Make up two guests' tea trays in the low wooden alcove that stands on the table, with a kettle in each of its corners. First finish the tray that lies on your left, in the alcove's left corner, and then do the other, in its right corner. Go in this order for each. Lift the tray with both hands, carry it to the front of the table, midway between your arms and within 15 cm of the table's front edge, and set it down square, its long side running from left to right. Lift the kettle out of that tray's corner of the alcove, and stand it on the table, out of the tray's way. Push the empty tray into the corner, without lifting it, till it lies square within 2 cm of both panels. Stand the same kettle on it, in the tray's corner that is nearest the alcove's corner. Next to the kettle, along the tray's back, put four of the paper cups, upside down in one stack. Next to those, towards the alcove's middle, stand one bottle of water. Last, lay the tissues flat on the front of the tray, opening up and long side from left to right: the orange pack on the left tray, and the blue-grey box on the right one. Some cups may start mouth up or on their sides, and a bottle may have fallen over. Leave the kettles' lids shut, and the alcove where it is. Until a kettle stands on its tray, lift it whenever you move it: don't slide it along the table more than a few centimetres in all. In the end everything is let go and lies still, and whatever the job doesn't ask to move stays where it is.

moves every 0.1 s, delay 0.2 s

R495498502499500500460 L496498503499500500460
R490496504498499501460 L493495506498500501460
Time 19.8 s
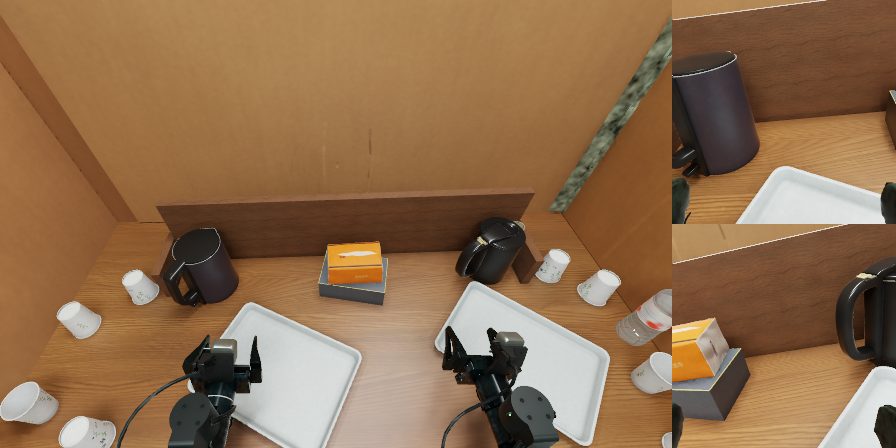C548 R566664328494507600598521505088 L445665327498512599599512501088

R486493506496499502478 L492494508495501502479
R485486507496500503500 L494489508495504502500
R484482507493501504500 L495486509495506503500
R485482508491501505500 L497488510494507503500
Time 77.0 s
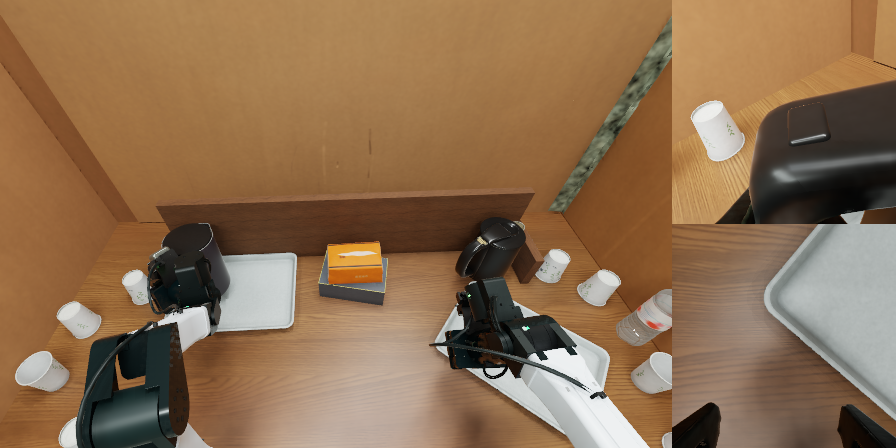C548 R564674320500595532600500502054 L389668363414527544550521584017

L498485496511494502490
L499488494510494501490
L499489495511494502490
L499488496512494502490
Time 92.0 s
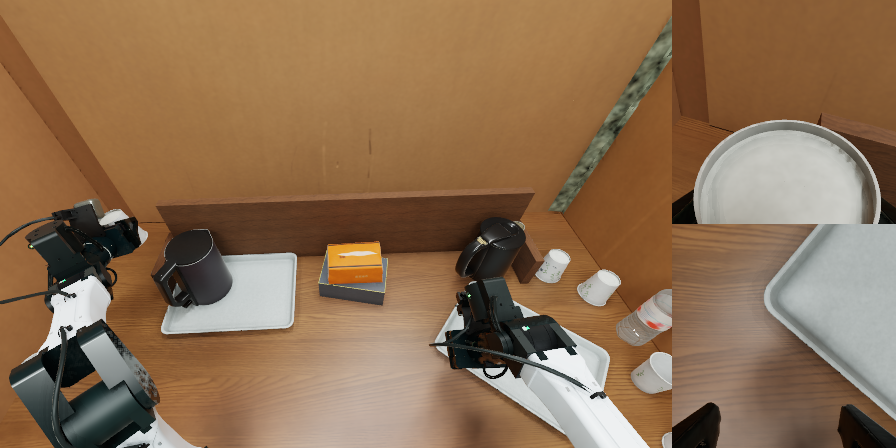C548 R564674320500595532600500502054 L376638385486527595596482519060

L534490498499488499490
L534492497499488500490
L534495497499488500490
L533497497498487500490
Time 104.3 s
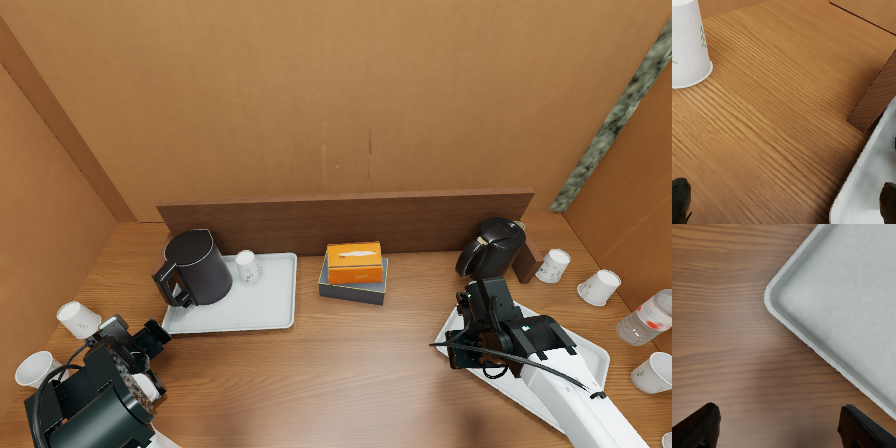C548 R564674320500595532600500502054 L374691342449541576577481561087

L451501495499481516500
L452503498499480515500
L454504500499480515500
L459506502498484512500
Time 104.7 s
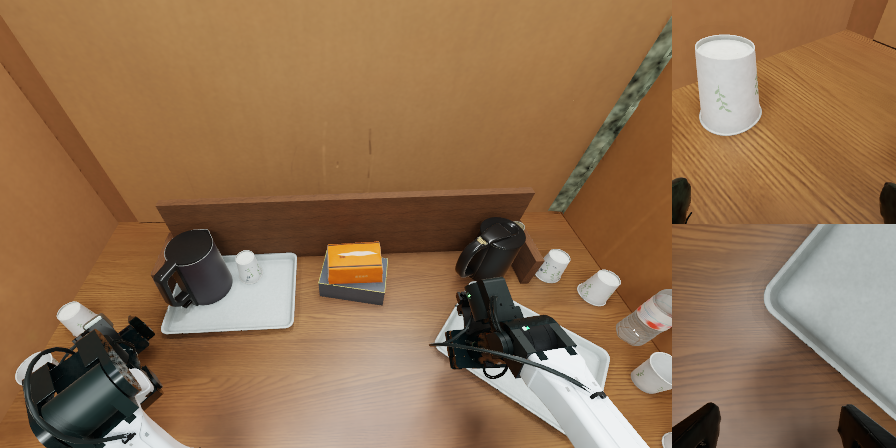C548 R564674320500595532600500502054 L359690344433529569569490571087

L466507502498487508500
L473506503498491505500
L480503502498493504500
L484503503498496503500
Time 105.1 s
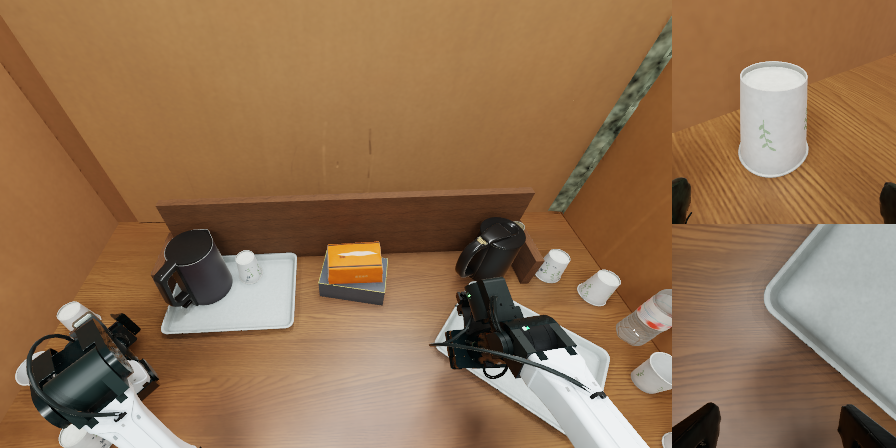C548 R564674320500595532600500502054 L346692346421521558558497581087

L486504503498497502500
L487506503498498501500
L489506503
L490506503
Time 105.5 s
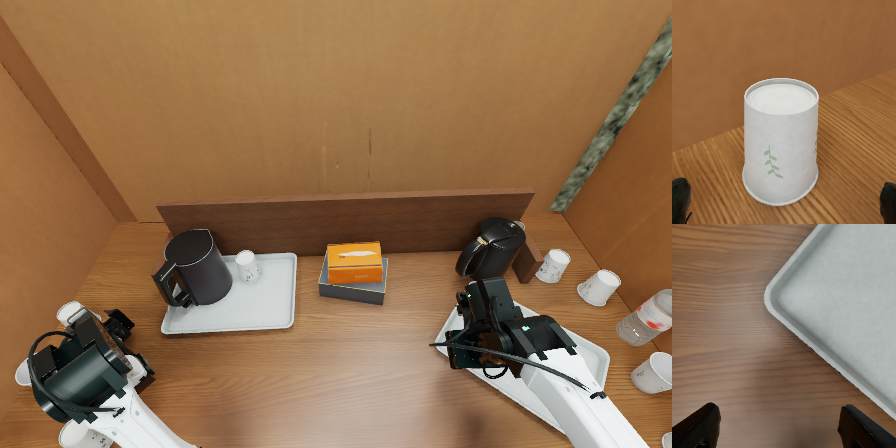C548 R564674320500595532600500502054 L342691348420519556557498582087

L490506503
L490507503
L492507501
L494507499
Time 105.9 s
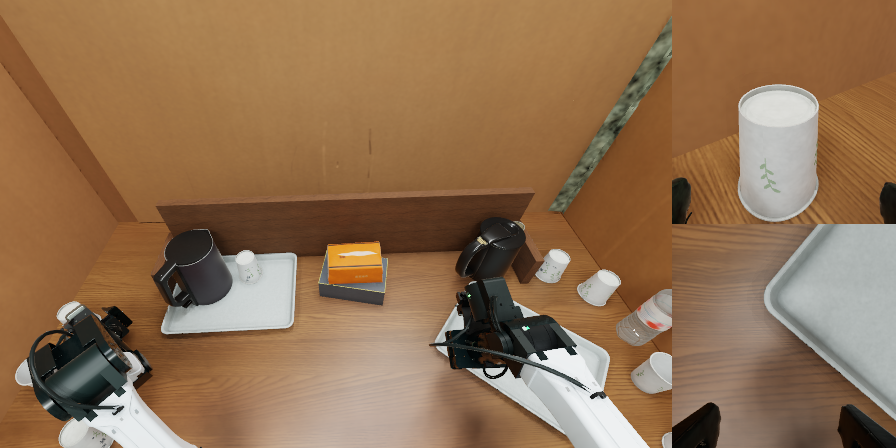C548 R564674320500595532600500502054 L340692350420519556557498582087

L496506498
L496506498
L497505497
L497503497
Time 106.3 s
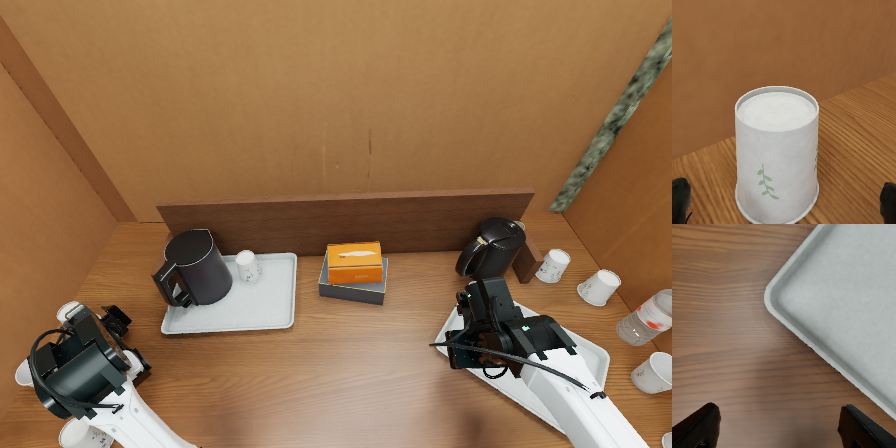C548 R564674320500595532600500502054 L339693351420519556557499582087

L497501497
L498500498
L498500498
hold
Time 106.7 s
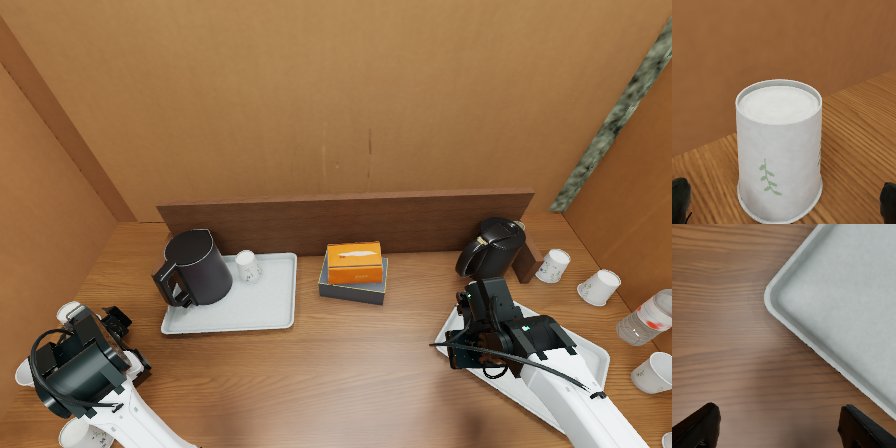C548 R564674320500595532600500502054 L339693350419520556557500582087

hold
hold
hold
hold
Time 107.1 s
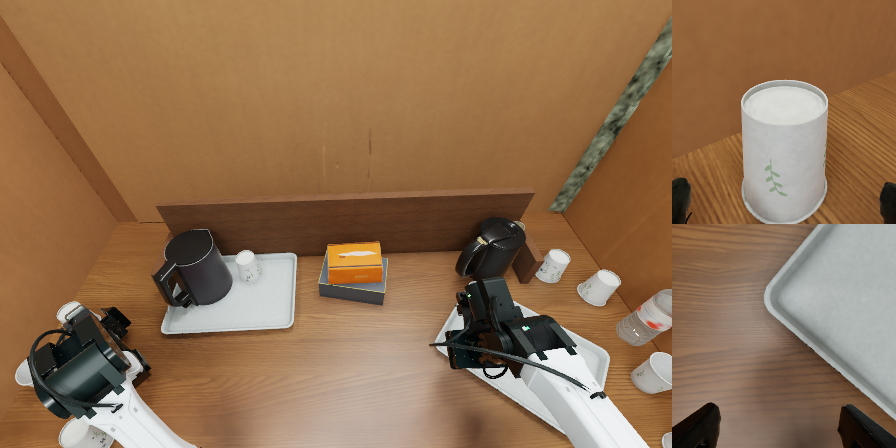C548 R564674320500595532600500502054 L338693350419520555556500583087

L488503505
L476507510
L469508515
L470508517
L476504519
L480503518
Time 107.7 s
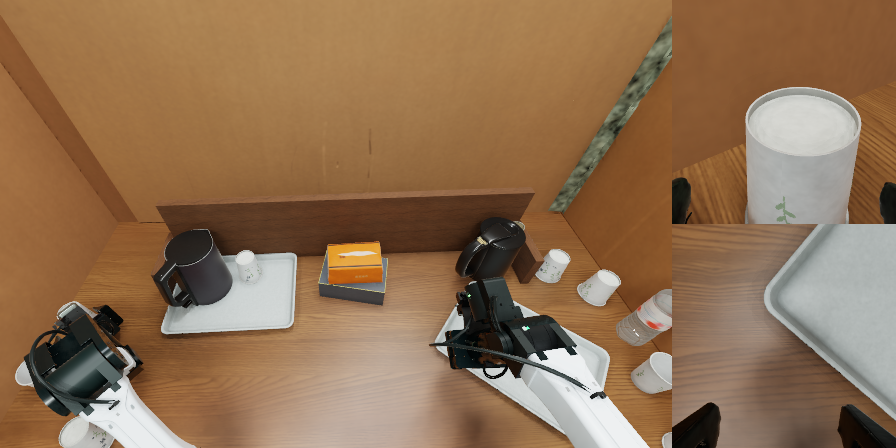C548 R564674320500595532600500502054 L328697353418520553554500584087

L491499513
L500496508
L504496506
L504496505
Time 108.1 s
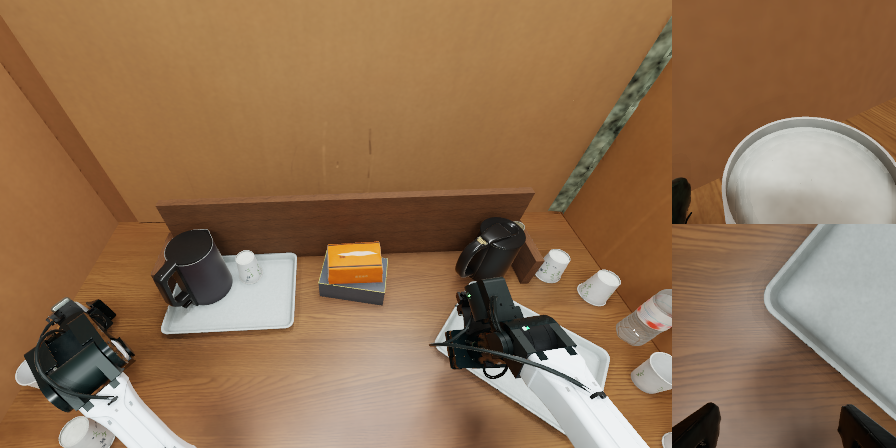C548 R564674320500595532600500502054 L323697357417520553554500584087

L504495505501503500500
L504495505501503500500
L504495505501503500463
L504495505501503500463
L504495505501503500483
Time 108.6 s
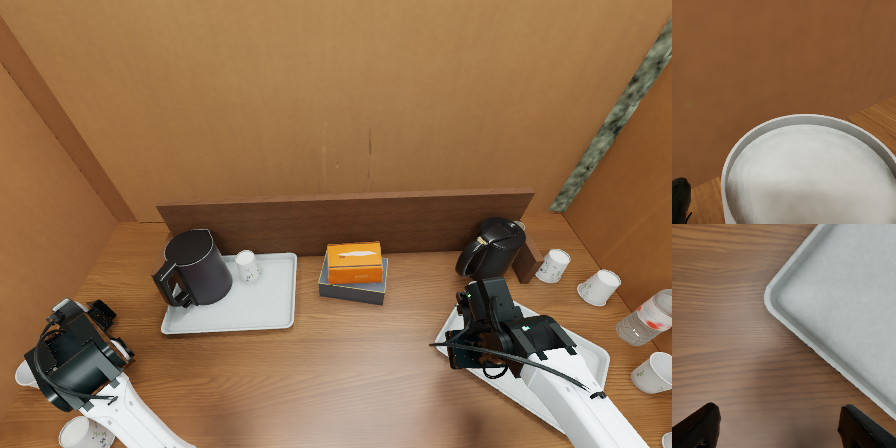C548 R564674320500595532600500502054 L323698357417520553554501584078

L503495504501502500491
L503495504501502500491
L503495504501502501491
L503479503
